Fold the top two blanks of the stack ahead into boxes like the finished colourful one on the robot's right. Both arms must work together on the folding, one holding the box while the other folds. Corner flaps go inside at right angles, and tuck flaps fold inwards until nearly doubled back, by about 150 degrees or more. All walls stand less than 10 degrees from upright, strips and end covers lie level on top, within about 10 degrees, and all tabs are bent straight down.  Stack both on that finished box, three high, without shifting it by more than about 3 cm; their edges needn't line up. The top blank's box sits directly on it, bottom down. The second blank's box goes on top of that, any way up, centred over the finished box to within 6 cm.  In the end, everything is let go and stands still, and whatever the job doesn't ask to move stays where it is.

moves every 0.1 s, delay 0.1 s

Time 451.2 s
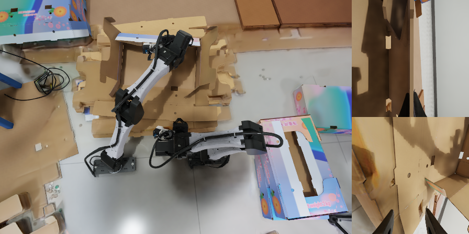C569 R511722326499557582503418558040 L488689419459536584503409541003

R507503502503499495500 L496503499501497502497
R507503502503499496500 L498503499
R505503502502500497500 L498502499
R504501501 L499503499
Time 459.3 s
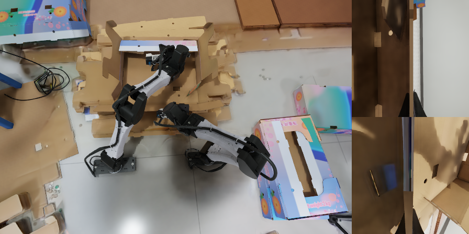C569 R514728348498568573499427568003 L488705424454520587500403523003

R499497501
R499498501
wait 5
R499499499 L500501500502500499497
R499499498 L500502501505500500497
R500499498 L500503501507500500497
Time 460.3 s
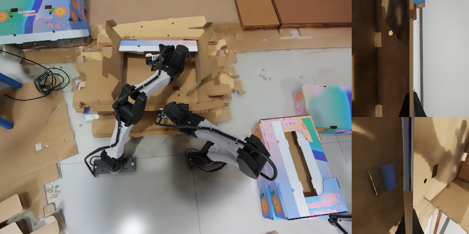C569 R514727348499568573499427568003 L487705424455519587500402521003

R501500497 L499503501506499501497
R501501496 L499504501506499501497
R501502495 L499504501506499501497
R500503494 L499505501506500501497
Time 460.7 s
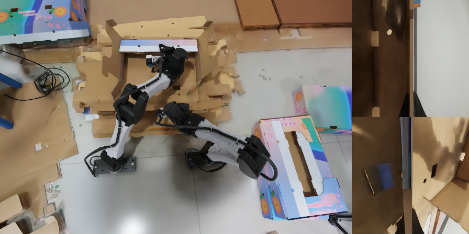C569 R514726349499567574499426567003 L488705425455512588499401513003

R500503493 L498504501506500501497
R500504492 L499505501506499502497
R500505492 L499505502506499502497
R500505493 L499505501503499502497
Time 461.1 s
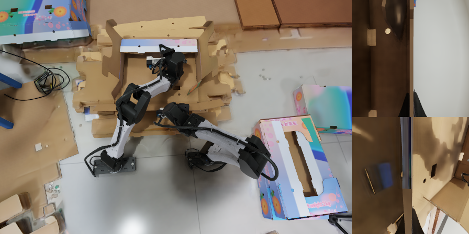C569 R514726348499566575499425566003 L488706425455504589499400504003

R500505493 L498503500
R500506494 L498501499
R501506494 L498501499
R501506495 L498501499
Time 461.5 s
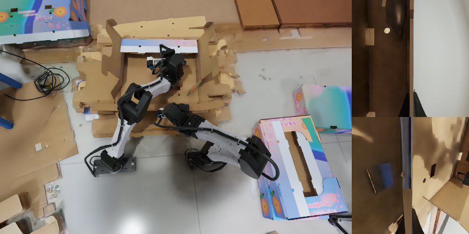C569 R514726347499566575501425566003 L488707426455502589501400502003

R501505496 L498501499
R502505497 L498500499
R502505498
R502505498
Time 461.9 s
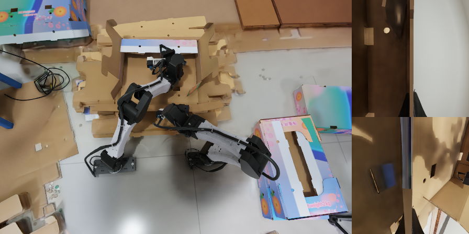C569 R514726347498567574501426567003 L488707426455502589501400502003

R502505498
R502504498
R501503499
R501502500
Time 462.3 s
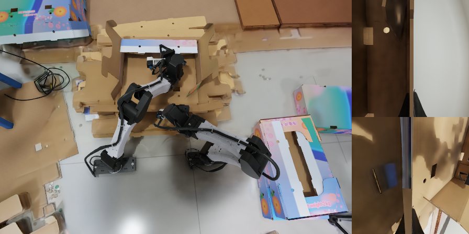C569 R514727346498567574501426567003 L488707426455502589501400502003

hold
hold
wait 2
L500500500501500500514
L500500500501500500513
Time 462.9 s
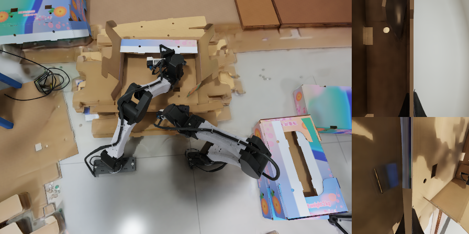C569 R514727346498568574501426568003 L488707425455501589501400502004

L500501500500500500509
L500504500
L501503500
L501503500
L501503500
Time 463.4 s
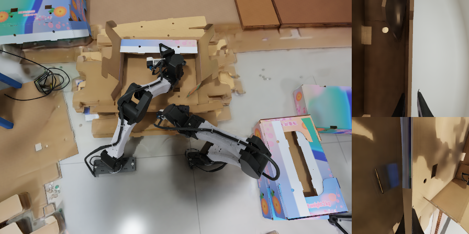C569 R514727346498568573501427568003 L488706425454500589499400500014

L500502500
L500502494499507502500
L500502489499513502500
L501494485500518502500
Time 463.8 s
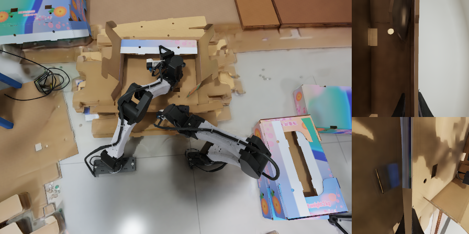C569 R514727346498568573500427568003 L487711424456502590501400502015

L501480484501520501500
L500478485502521500500
L499473487504521499500
L499470487505522499500
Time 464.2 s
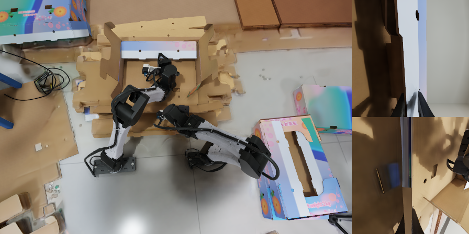C569 R514728346498568573500427568003 L487715417473505596504400507016

L500470486504522499500
L496464483497523503500
L493454480491524507500
L489444479493523513500
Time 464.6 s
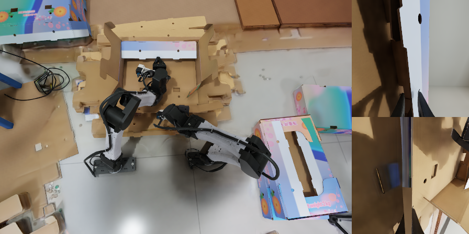C569 R514728346498568573500427568003 L484716411493514599510402515016

L488440480499522517500
L488454480502520524500
L487467481502517530500
L486472482504515533500
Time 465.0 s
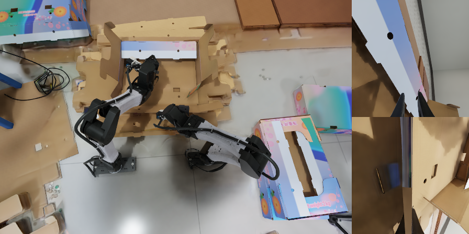C569 R514728346498568573500427568003 L478705405507524597531407521016

L484469483507514534500
L482468483508514535505
L481469483508513536505
L481470483509513536505
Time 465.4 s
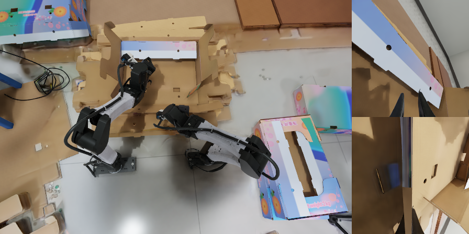C569 R514728346498568573500427568003 L473702399512528595563424515018

L481470483509513536500
L480472482508512536500
L480471482509512536500
L479471480509512536505
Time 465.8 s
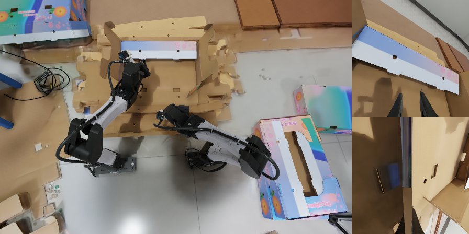C569 R514728346498568573500427568003 L467698394513531594587450504021

L478471478509512537505
L473472469508510536507
L469471460508508535505
L464472448508503525510
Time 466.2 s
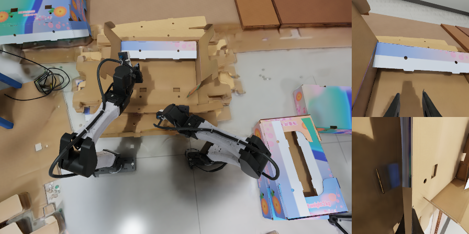C569 R514728346498568573500427568003 L459695386511534593599484494029

L462473441508498515508
L459478439507492505510
L456481441506488498507
L456486459504485487505
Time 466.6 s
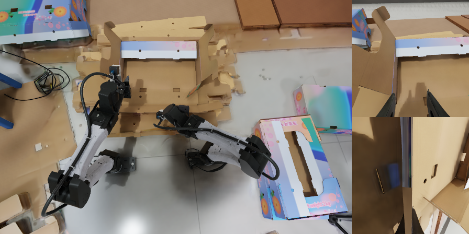C569 R514727346498568573500427568003 L447691365505534594600500494041

L459489476504484477500
L466496492502486470500
L474502499501489466500
L488498500502495474500
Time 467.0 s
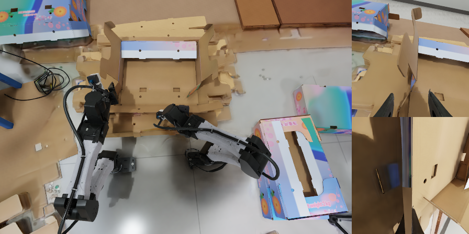C569 R514727346498568573500427568003 L432690357492533594597481515044

L500496499502499484500
L505494499503502491500
L503493499503501495500
L502493499503501497500
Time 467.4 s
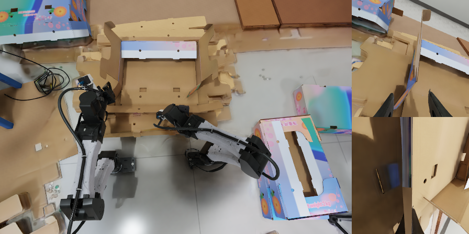C569 R514727346498568573500427568003 L430691357494534594592466518044

L501493499503500498500
L500494499
L499495500
L499496500
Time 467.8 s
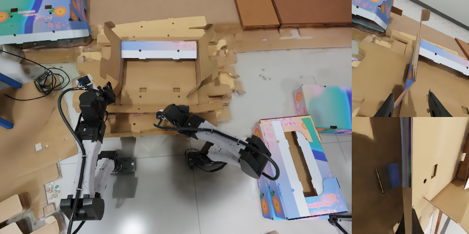C569 R514727346498568573500427568003 L430691357495533594591464517044

L500497500
L500497499
L500498499
L500498499
hold
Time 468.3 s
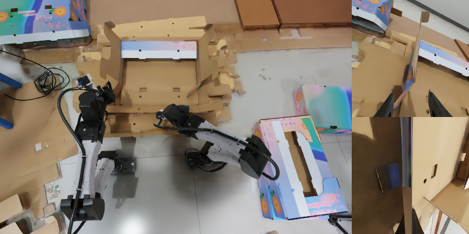C569 R514727346498568573500427568003 L430690357495532594591463517044

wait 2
L496496512500501495493
L493492524500502489493
L495491534500502490493
L501490538500503493500
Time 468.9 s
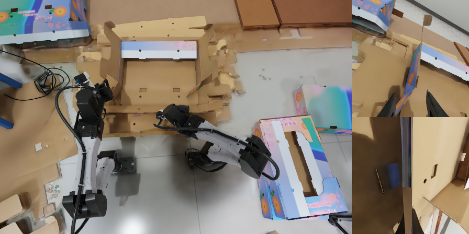C569 R514727346498568573500427568003 L428690362496533594589459518038

L504490525500502497486
L503487512501499499487
L504485505502498501482
L503487504501497502488
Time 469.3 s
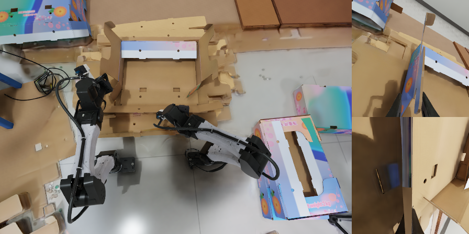C569 R514727346498568573500427568003 L428690369498535594588456519021

L501489503500496502482
L500491503499495503487
L499491503500496502500
L501490504
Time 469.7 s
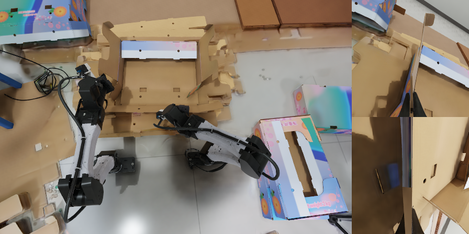C569 R514727346498568573500427568003 L428690369494536593588458522003

L499490504498491498500
L496491504494484496498
L495491504492479495498
L494493503491476495498
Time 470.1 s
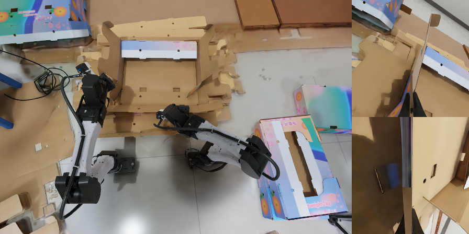C569 R514727346498568573501427568003 L428689369486541590585458533003

L496494502491474496498
L497493502491474498498
L497493502491473499498
L497493502492473499498
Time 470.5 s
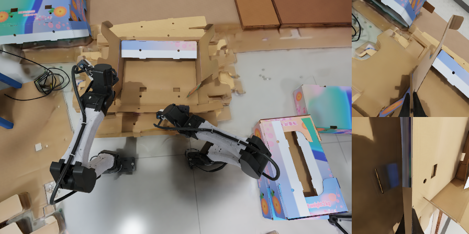C569 R514727346498568573501427568003 L428689370467554577572462558003

L497492502493473499498
L497492502493473500498
L498492503493474501498
L499493504493474501498
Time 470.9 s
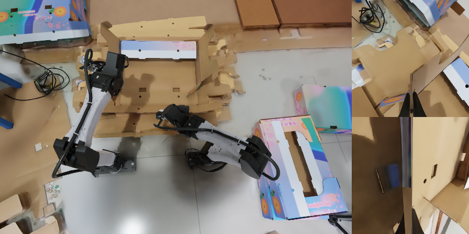C569 R513727346497568573501427568003 L428688370450565557552470580003

L499494504493475501498
L499494505493476501498
L500495505497484502498
L500496505501492503498
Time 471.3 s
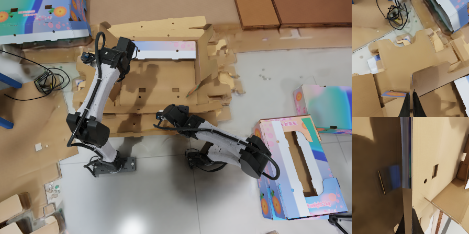C569 R513727346497568573500427568003 L428688370438572533528481594003

L500494503503497503514
L500493503503498503509
L500493503502499503505
L500495503501500503500
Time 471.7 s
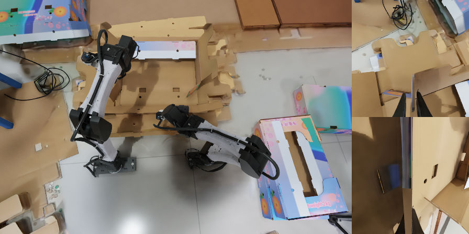C569 R513727346498568573499427568003 L428688370437572530524481595012

L500497503501500503500
L500500502
L500500501500500501511
L500500501500500501511
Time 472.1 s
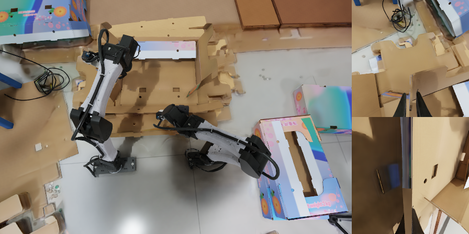C569 R514727346498568573499427568003 L428687371435570531524480595014

L500500500500500500506
hold
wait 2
L506498498
L512495495
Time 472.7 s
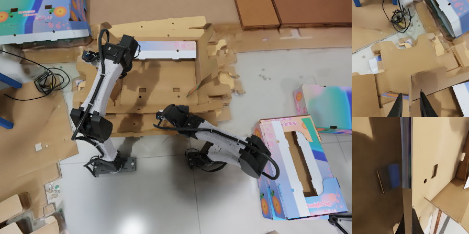C569 R514727346498568573499427568003 L428686371435569531524481595021

L513494502502502499500
L509496510505503499500
L504497513504502500500
L503497513
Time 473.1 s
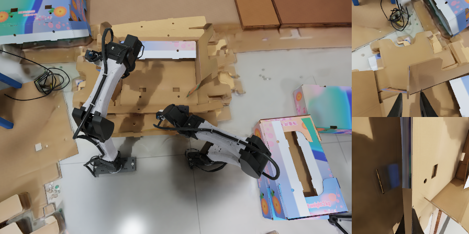C569 R514727346498568574500426568003 L431685371436569533526479594021

L502498510
L500500506
L510488494503506500500
L521476486508510500500
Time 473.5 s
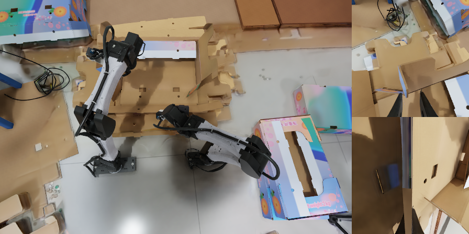C569 R514727346498568574500426568003 L432685374436569534526477594021

L518480479506519502500
L505487474503525505500
L494497470496530510496
L493505471491533514500
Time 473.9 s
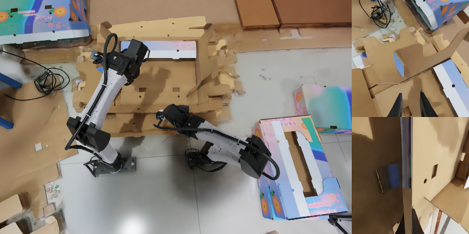C569 R513727346498568573500427568003 L439680370444564553543468584021

L496511472489535516494
L498514474488537516500
L498515474488538516500
L499516474489539515500
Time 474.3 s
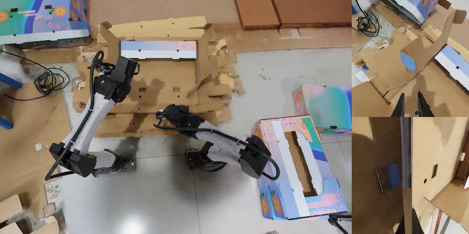C569 R513727346498568573500427568003 L438682362456560567571478567015

L496520475490539515494
L495524475490539514494
L487534476491539513495
L482542478492539511500
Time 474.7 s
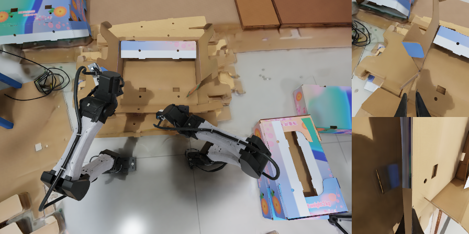C569 R513727346498568573500427568003 L433686354472560575591491541009

L474553480494537509492
L473557484496536506494
L492542491497531503500
L514521498499528501500
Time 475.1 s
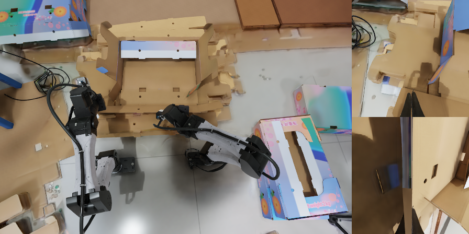C569 R513727346498568573500427568003 L416702347481564574597500524000

L522503503503521500500
L514501502503513500500
L509502500503508500500
L506503500502505499500
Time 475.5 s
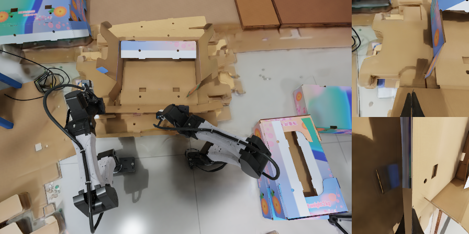C569 R513727346498568573500427568003 L420704347494564576600501507000

L505503499501503499500
L502501499
hold
hold
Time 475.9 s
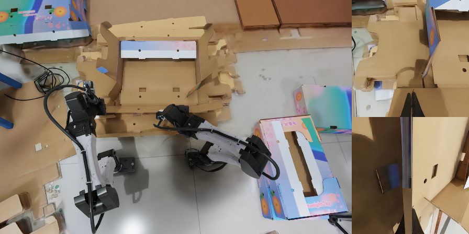C569 R513727346498568573500427568003 L421705347498563577600500503000

hold
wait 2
L503509512503500500500
L506518523505500501500
L506520516
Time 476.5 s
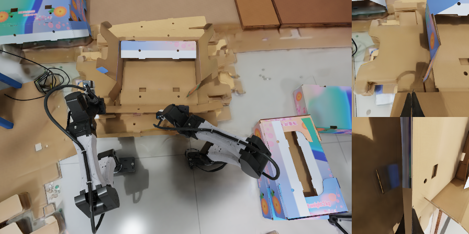C569 R513727346498568573500427568003 L421705350497559581600502502000

L507524517499498498500
L507526524502497499500
L506521518501497499500
L506527517499497498500
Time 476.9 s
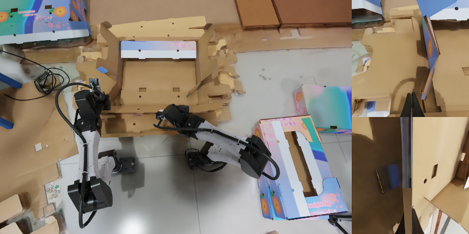C569 R513727346498568573500427568003 L424711358499554584600502500000

L505524524502496499500
L505522517500497499500
L512519498496497499500
L519508486498497499500
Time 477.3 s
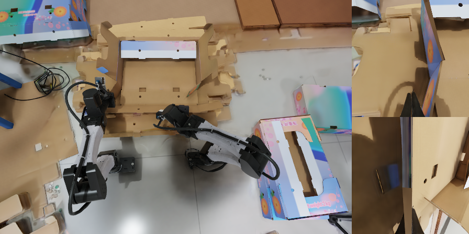C569 R513727346498568573500427568003 L426717364498552585600502501000

L527502486499497499500
L529501488500496499500
L528502496499494499500
L526503500499493500500
